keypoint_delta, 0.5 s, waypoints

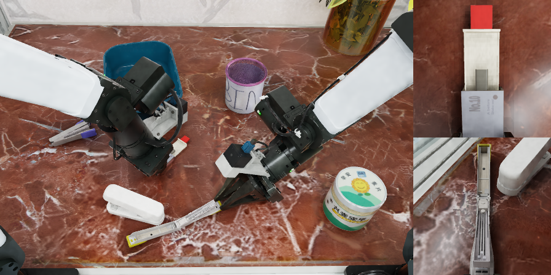R 42 546 318, -78 50 -39, -45 0 90, 17. L -89 553 404, 20 95 25, 78 -1 -63, 30. Camera 571, 2 76 65, 100 -2 0

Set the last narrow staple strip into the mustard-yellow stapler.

R502516497489495513504496484 L500498500497499503504499497
